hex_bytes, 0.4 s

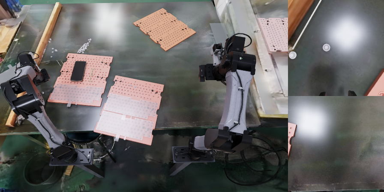R 302 626 475, 0 88 47, 100 0 1, 92. L -603 870 623, -24 87 42, 86 -1 52, 25. Camera 932, 1 86 51, 100 -1 0

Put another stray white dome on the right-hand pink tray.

8008008008008008000008107EB8BA8008087F1BB7
